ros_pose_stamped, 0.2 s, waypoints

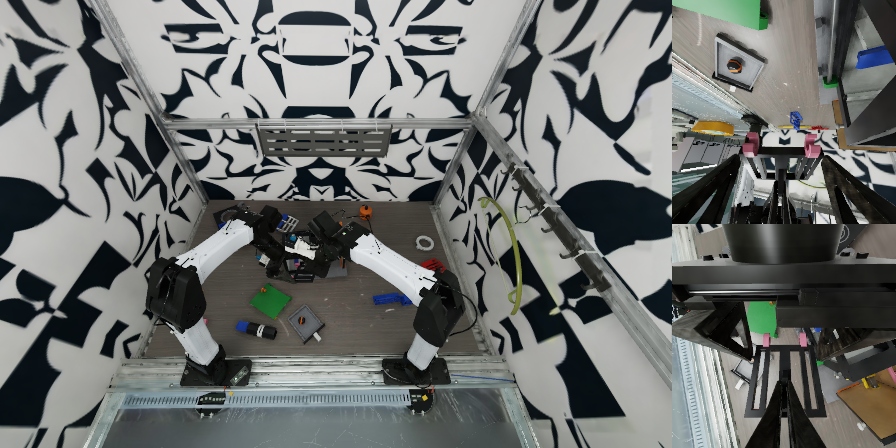R 256 27 208, 10 52 -85, 96 -28 -5, 6. L 265 65 177, -22 -63 -75, 96 -29 -4, 89. Camera -129 -46 891, 63 -2 -77, -1 -100 1
right_pose: {position: {x: 0.2564, y: 0.0272, z: 0.2081}, orientation: {x: -0.772, y: -0.572, z: -0.204, w: 0.186}}
right_gripper: {position: 0.0059}
left_pose: {position: {x: 0.2654, y: 0.0649, z: 0.1767}, orientation: {x: 0.747, y: 0.562, z: -0.296, w: 0.198}}
left_gripper: {position: 0.0894}

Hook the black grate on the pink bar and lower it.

right_pose: {position: {x: 0.2566, y: 0.0272, z: 0.2088}, orientation: {x: -0.772, y: -0.572, z: -0.205, w: 0.186}}
right_gripper: {position: 0.0000}
left_pose: {position: {x: 0.2586, y: 0.0769, z: 0.1838}, orientation: {x: 0.749, y: 0.561, z: -0.302, w: 0.182}}
left_gripper: {position: 0.0899}
